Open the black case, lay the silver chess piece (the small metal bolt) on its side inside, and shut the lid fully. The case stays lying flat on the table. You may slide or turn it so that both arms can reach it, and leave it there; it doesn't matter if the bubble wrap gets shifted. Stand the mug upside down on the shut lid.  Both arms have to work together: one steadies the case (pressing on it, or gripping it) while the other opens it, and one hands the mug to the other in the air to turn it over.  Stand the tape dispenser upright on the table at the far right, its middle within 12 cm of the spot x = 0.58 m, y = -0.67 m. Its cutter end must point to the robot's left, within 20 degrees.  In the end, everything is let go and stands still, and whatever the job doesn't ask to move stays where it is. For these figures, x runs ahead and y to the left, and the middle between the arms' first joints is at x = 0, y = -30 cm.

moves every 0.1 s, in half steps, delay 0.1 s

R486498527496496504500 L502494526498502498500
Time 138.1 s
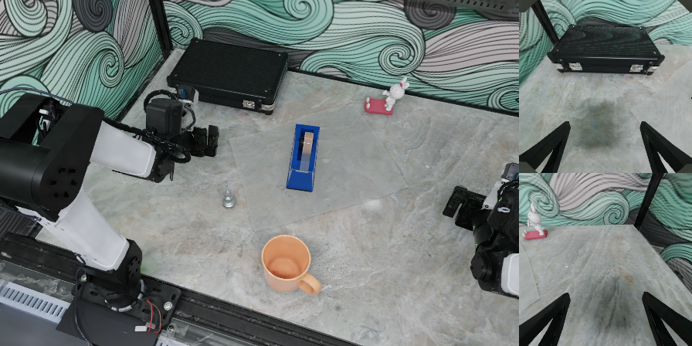C555 R619659346543542580589493455096 L465661397521553582597499476096

R475494556493494511500 L506486552496502496500
R446482599485488517500 L510474599495504492500
R422472625482486524500 L511464630493506489500
R398474619472486526500 L506466644491510487500
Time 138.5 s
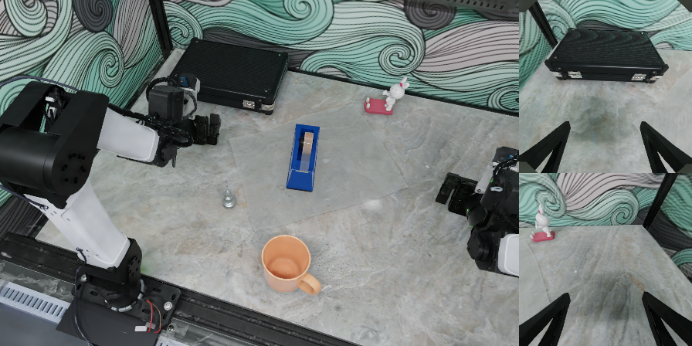C555 R612655360535546581592497462096 L466658410523553582597496476096

R384488600464488527500 L504474638487512485500
R376504579456490526500 L493486633483514485500
R371512569452492524500 L487494628481514484500
R366516554450494520500 L474500625481516484500
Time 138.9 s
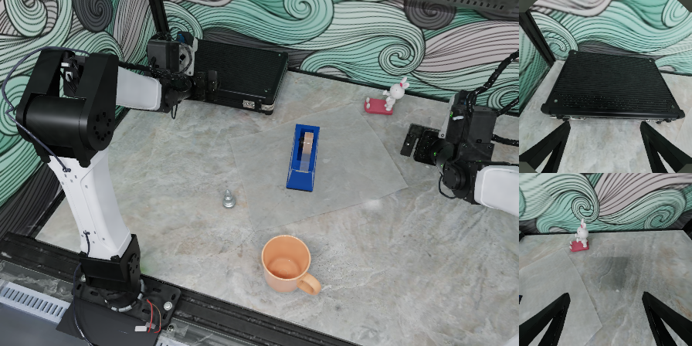C555 R591648381519560578596505473096 L464651436529553580596487474096

R359514540449494518500 L466504619480516482500
R352516509449494512500 L455508610482516479500
R348516487449496508500 L447512603482516477500
R346520463448496504500 L452518574482516479500
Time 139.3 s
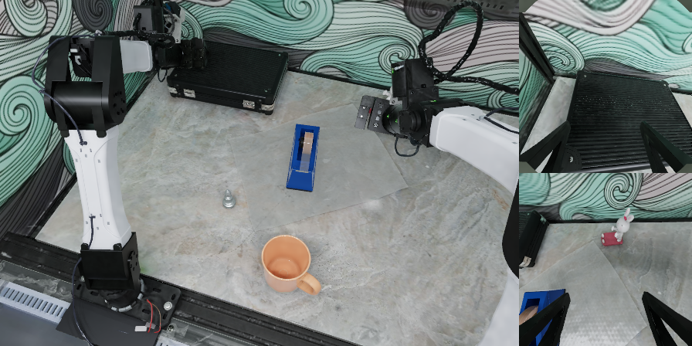C555 R565646390507575566598509480096 L455649459536553577593477472096

R349522453448498500500 L462522549484516481500
R358528434450500496500 L487524513485514487500
R365532419449500492500 L506520497489512491500
R398532412455502488500 L513514491492510495500
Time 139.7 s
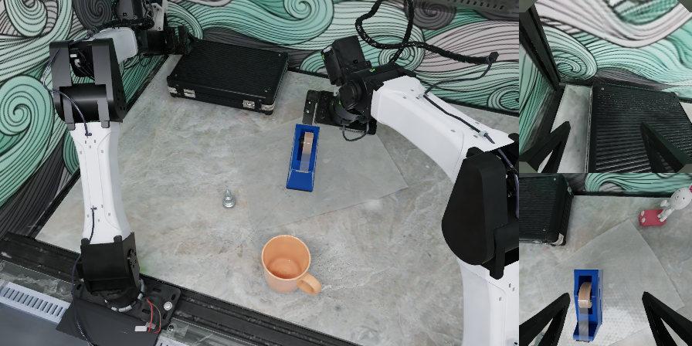C555 R537647386501586551599508485096 L447650466542554573591469471096

R427528418461504485500 L516508497496508496500
R475522438473508486500 L512506499498508498500
R503514460481508490500 L510504503500506498500
R522510478489510491500 L508504501
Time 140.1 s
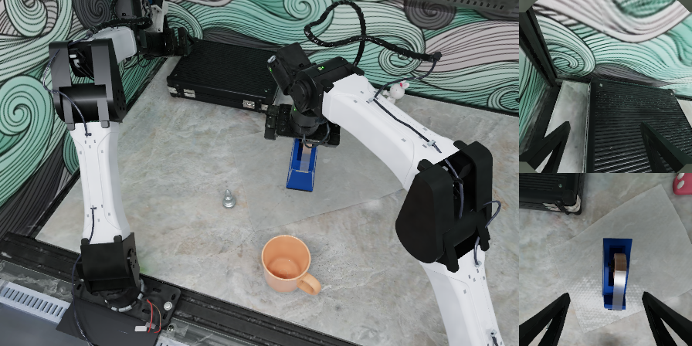C555 R524650376502592538599503487096 L448651465544554571590468469096

R521506490493508493500 L506506501
R518502496497506492500 L504506500
R516502499497504494500
R512502501499504494500
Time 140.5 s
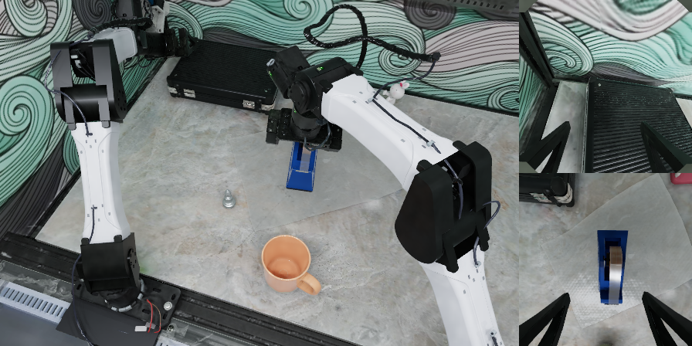C555 R525650375505593536599501485096 L449652465545555571589467468096

R508502503
R504502502
hold
hold
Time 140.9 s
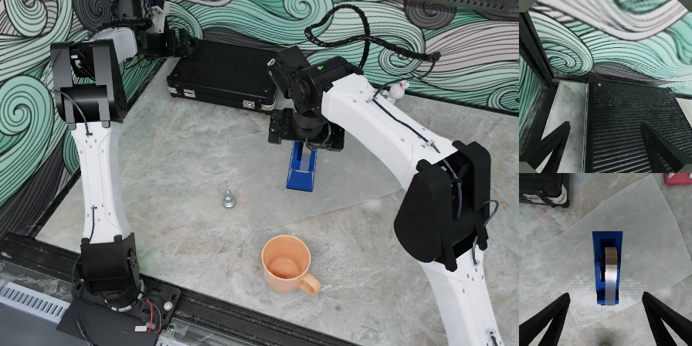C555 R527650375507593536599499483096 L449652465545554571589467468096

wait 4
R503518506
R507536509
R514566519
R518588525498502500500
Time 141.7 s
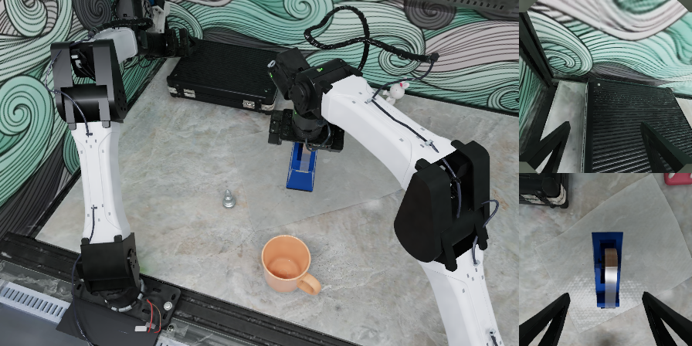C555 R528654376508593535598499482096 L449652465545554570589467468096

R513592533
R505594538
R501584532
R498574528502494502500
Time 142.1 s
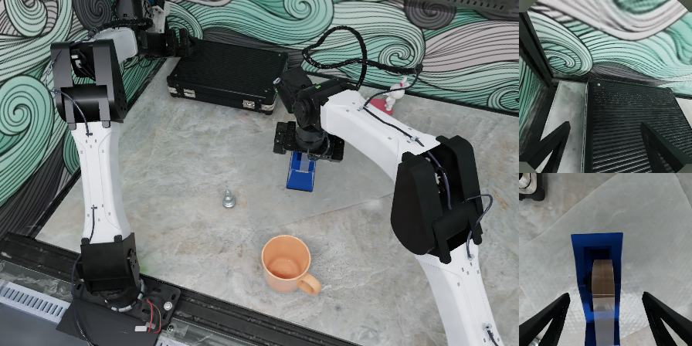C555 R530668381509593535598498480096 L449652465545554571589467468096

R496546518502494504500
R495526510502494504500
R496512502
R496510498
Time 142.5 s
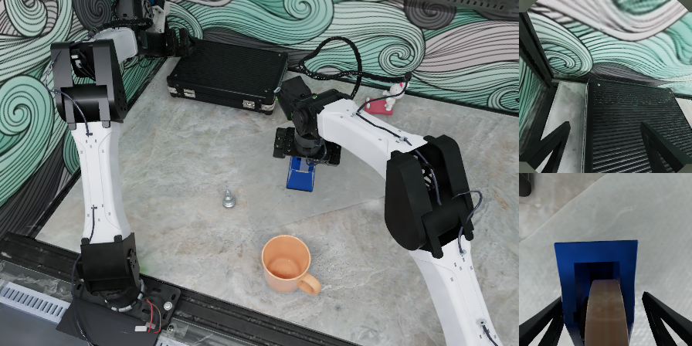C555 R530672383508593537598499481096 L449651465545554571589467468096

R498510496
R497510494
R497508494
R498504496
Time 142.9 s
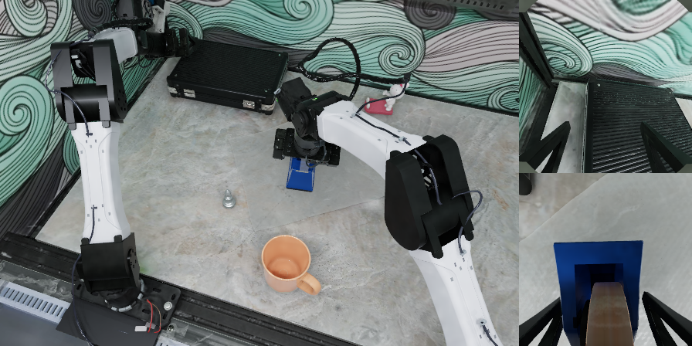C555 R530673383508593536598499482096 L449651465545554571589467468096

R498502496
hold
hold
hold
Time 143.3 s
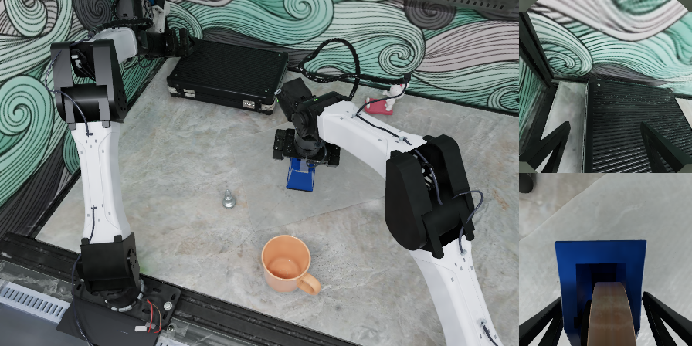C555 R530674383507593536598500483096 L449651465545554571589467468096

hold
R502500498498502498460
R502500498498502498460
R498500498500502500460
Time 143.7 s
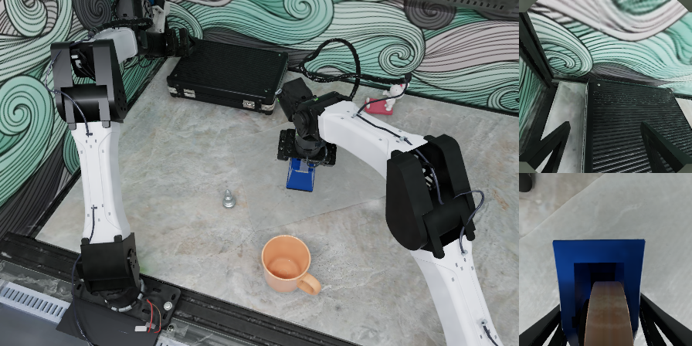C555 R530673383506593536599501483061 L449652465545554571589467468096

R504502498500502498460
R504502498500502498460
R504502498500502498460
R504484498
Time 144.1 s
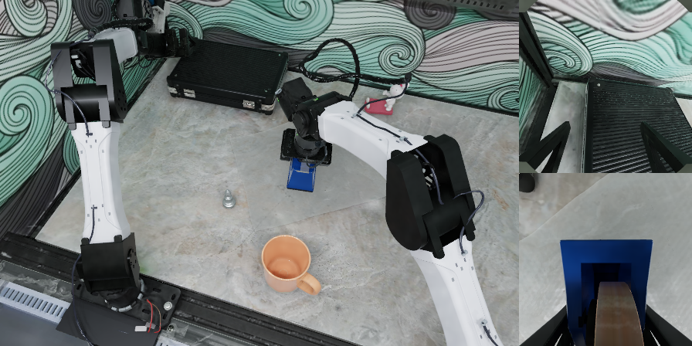C555 R530673383506593536599501483061 L449652465545554571589467468096

R502466498
R504430498
R502396502
R509368511504504500490
R514346525510508503490
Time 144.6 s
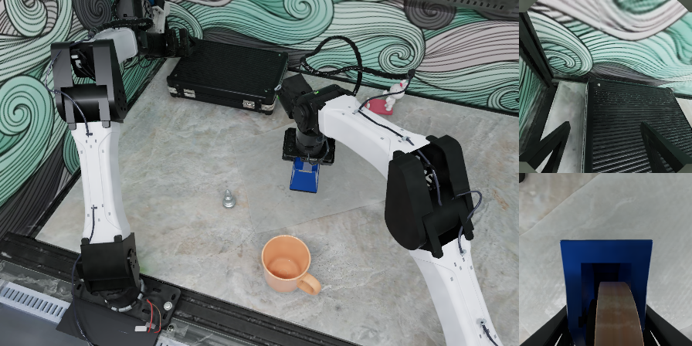C555 R531668380509595530598496482061 L449652465545554571589467468096

R565374537512528505490
R620414540510548503490
R667456534504564502490
R686466536506572499490
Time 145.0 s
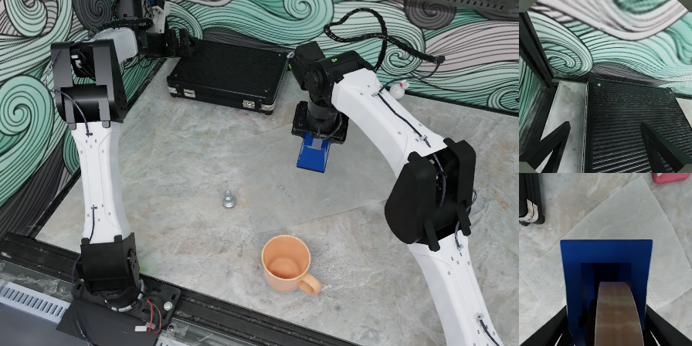C555 R543657384512595527594498465061 L449652465545554571589467468096

R682458537514572499490
R671452534520570498490
R665448524522570496490
R664450514522570496490
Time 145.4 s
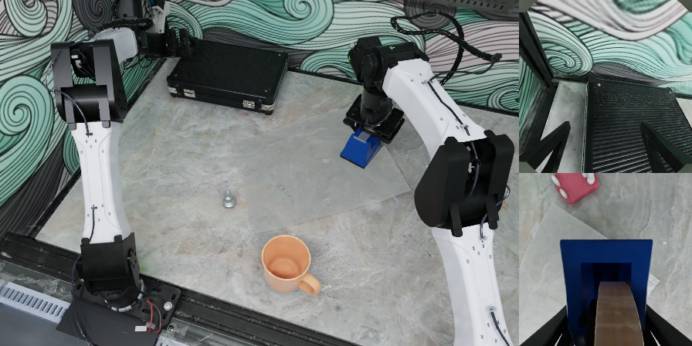C555 R573658387522596519573497432061 L449652465545554571589467468096

R669452502520572494490
R674454493517572492490
R675454479517574489490
R674456471515574487490
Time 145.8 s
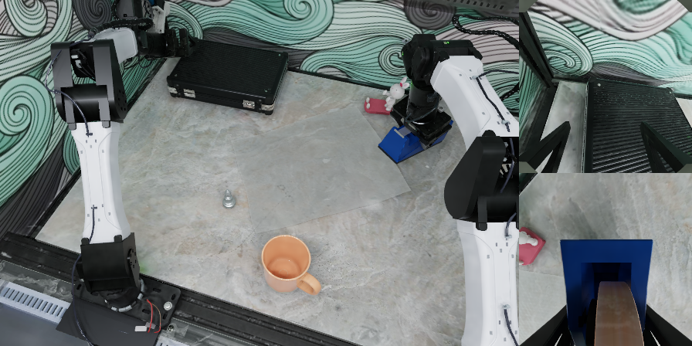C555 R599658384527596511543498410061 L449652465545554571589467468096

R670456463517574487490
R667458456515572485490
R658462448513570485490
R650466443511566483490
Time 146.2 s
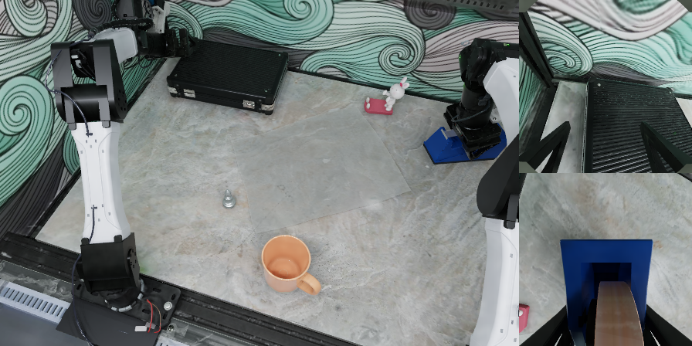C555 R625658376531595501505499400061 L449652465545554571589467468096

R607490465507546485490
R569512486505528486490
R537528505503512488490
R512538519501504490490
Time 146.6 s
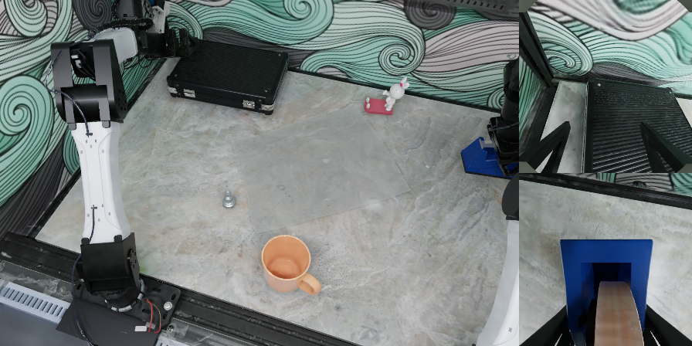C555 R639664369532594492483497401061 L449652465545554571589467468096

R508534521503500490490
R510526519507498489490
R510516517509498487490
R512508519511498487490
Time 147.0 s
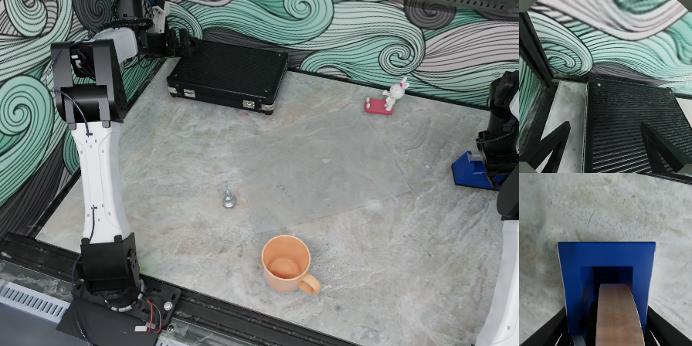C555 R639673369532594489483495402061 L449652465545554571589467468096

R512506519509498489490
R511506517507498491490
R511504517505498492490
R511504517505498492490
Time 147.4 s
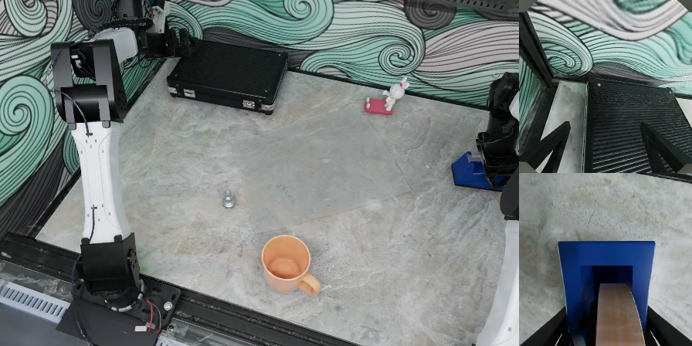C555 R639673369533594490483496402061 L449652465545554571589467468096

R511504517505498492490
R511504517505498492490
R511504517505498492490
R510504517505498492490
R510504517505498492490
R510504517505498492490
R511504517505498494490
R510504517505498494490
R510504517505498494490
R510504517505500494536
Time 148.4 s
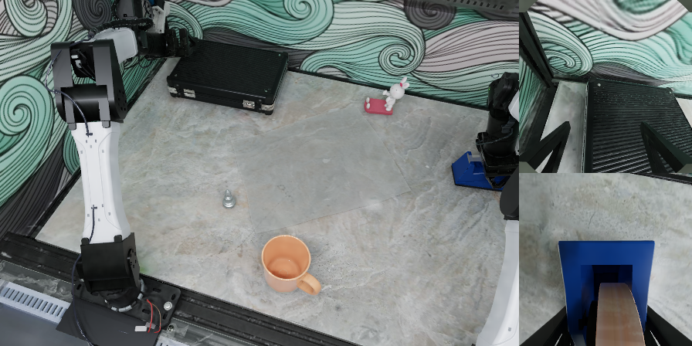C555 R639673369533594490483496402061 L449652465545554571589467468096

R509504515505500494536
R507504513506500496530
R497506488
R497506484494500504500
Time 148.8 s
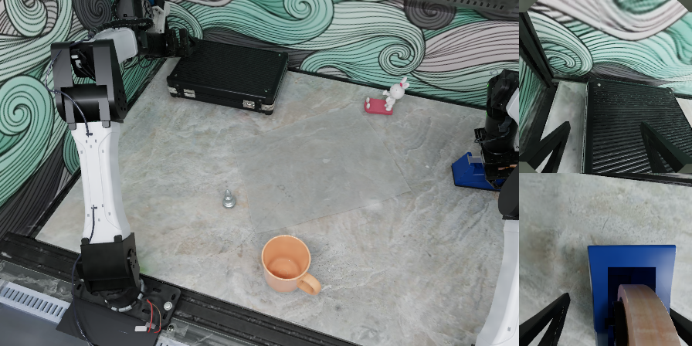C555 R641673373538592496484502401096 L449652465545554571589467468096

R497506484494500504500
R495506486494500504500
R487490487494500504500 L502514496
R481476488494500504500 L505528492
R473442488 L509552483500502502500
R463410493498500502500 L512560481
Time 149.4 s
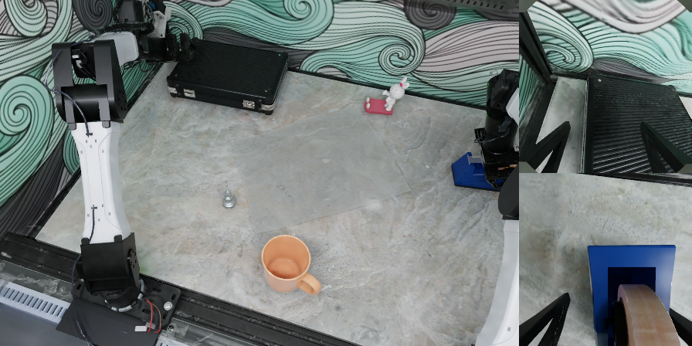C555 R641672373538592495483502401096 L449658463545556569589466469096

R454372498506498499500 L511546487506502501500
R446352499514494497500 L510528495510502501500
R419362515520476496500 L516502499510502501500
R398364533526458496500 L526498494
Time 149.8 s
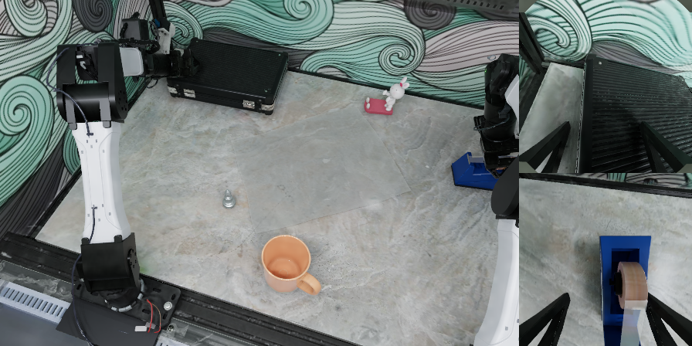C555 R635662376540592499487505401096 L451664461546554571588466467096

R367386541530434493500 L537500487498504502500
R348416551531418491500 L547502482496506500500
R338446556533410489500 L546502480494508499500
R340454572539406489500 L542504478494512495500
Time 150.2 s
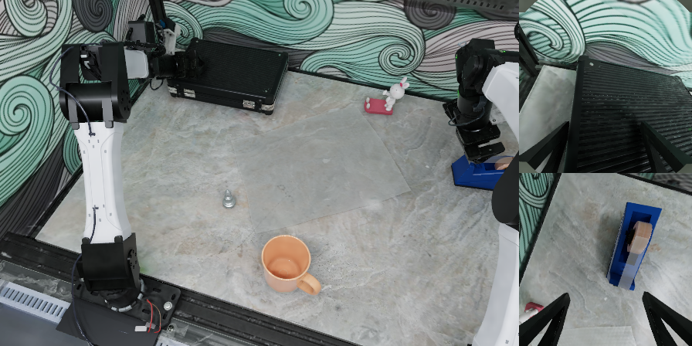C555 R613655379541589520522511403096 L454664461546553571589467467096

R343458586541406488500 L545514462488512495500
R346456595543406488500 L548526448481512494500
R339452592547408486500 L549524440481512494500
R330450581547408484500 L553524437481512494500
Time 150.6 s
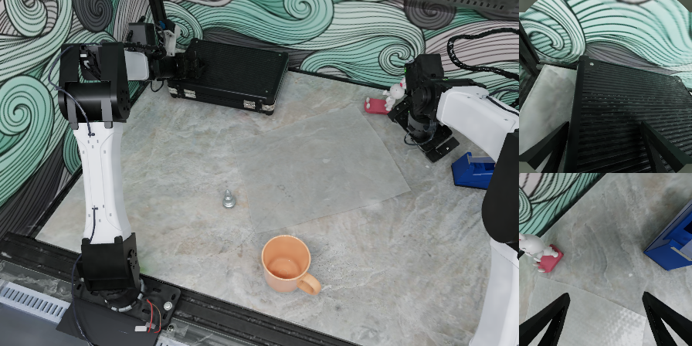C555 R589660389533582547563518424096 L454664459546553572589467467096

R323442567551410482500 L553524437481514494500
R319432564555410481500 L555522439481514494500
R321430561557414481500 L555524441483514493500
R321428563557416481500 L557524439483514493500
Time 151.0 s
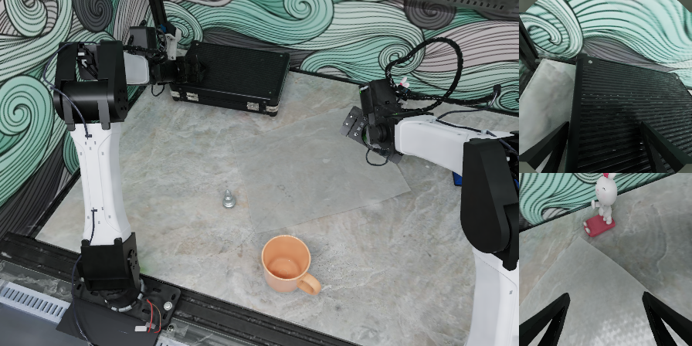C555 R564665395517571568590517460096 L456664455545553572589467468096

R319438566557420481500 L557522439483516493500
R319466562552422479500 L557522439483516493500
R319498542546426478500 L557522439483516493500
R320502527548430478500 L559522439483516493500
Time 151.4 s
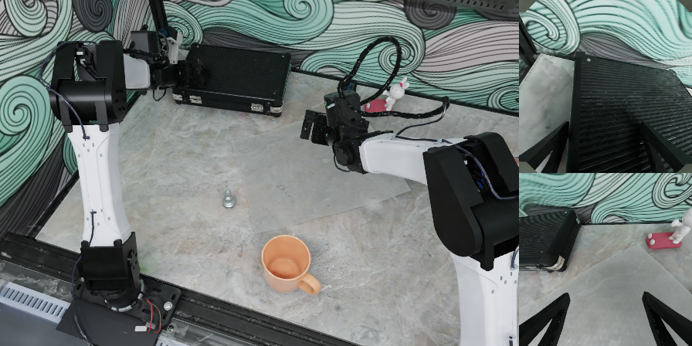C555 R539667402497554584599510497096 L457664451545553572589467469096

R343490538547442484500 L556520447483516493500
R368480551544452492500 L552522453486518495500
R409472562534468499500 L530510473492510499500
R439474557526478504500 L511500489498504502500
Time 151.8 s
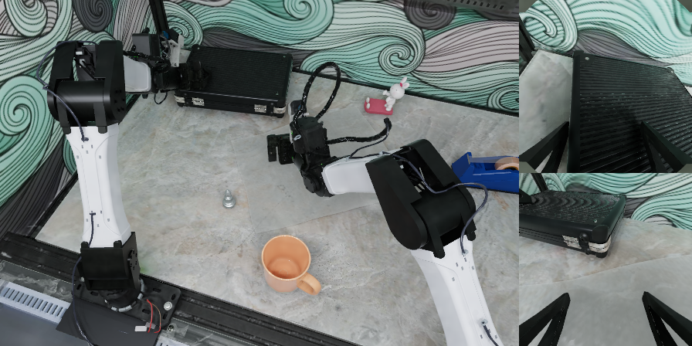C555 R519676406482543589598500520096 L458664449545553572589467469096

R463468539516484505500 L491500491496506502500
R474468520510486505500 L473500494496506502500
R479470510506486503500 L482478546501504512500
R481470510504488504500 L496454599506504520500
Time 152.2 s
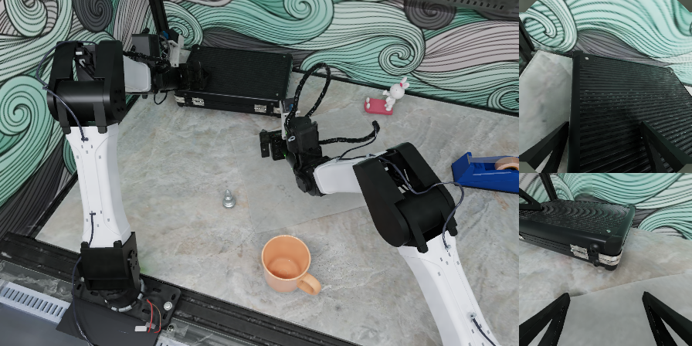C555 R517676410480538590598498522096 L457663449545554571589468468096

R481470510504488504500 L502446620510500523500
R481470510504488504500 L501470600506498522500
R485472509504490504500 L506516542491498517500
R489478507502494504500 L503542510485500511500
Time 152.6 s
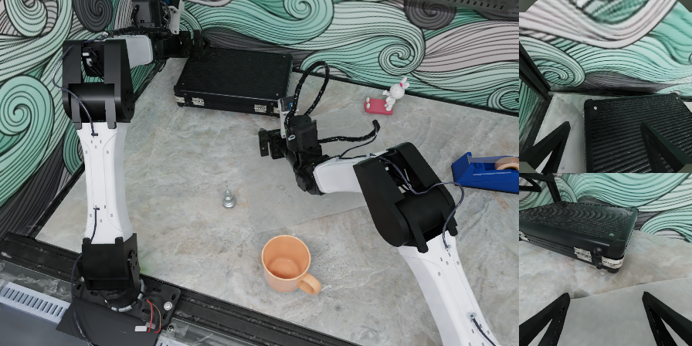C555 R516674410477537590597499525096 L457650469540548578592480465096

R494484503 L496548494485500507500
R498490502 L494532497490500505500
R500492500 L494522503494500504500
R500492500 L496516504
